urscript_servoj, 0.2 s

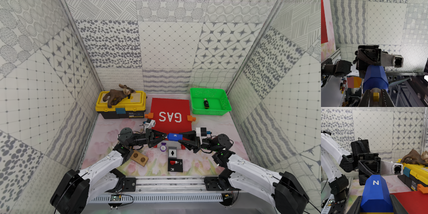R joints 38 52 18 47 -43 9, 160 -41 282, 16 97 16, 99 -16 -3, 36. L joints -31 57 21 43 53 -98, 174 45 273, 10 -99 9, 4 10 99, 16. Camera -132 80 886, 63 -2 -77, -1 -100 2
servoj([0.6613, 0.9086, 0.3083, 0.8209, -0.7463, 0.1652]) # right
rq_move(154) # right
servoj([-0.5466, 0.9909, 0.3750, 0.7482, 0.9197, -1.7058]) # left
rq_move(211) # left

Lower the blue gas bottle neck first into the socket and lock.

servoj([0.6665, 0.9078, 0.3033, 0.8208, -0.7311, 0.1683]) # right
rq_move(255) # right
servoj([-0.5464, 0.9897, 0.3751, 0.7485, 0.9194, -1.7062]) # left
rq_move(255) # left
